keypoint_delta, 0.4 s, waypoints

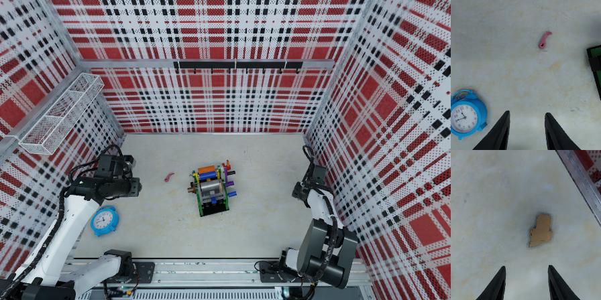R 347 799 412, 17 89 42, 88 6 -48, 46. L -354 675 382, 1 86 50, 100 -1 0, 38. Camera 879, 0 76 65, 100 0 0

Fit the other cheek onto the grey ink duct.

R518507518531497507528490484 L500500500
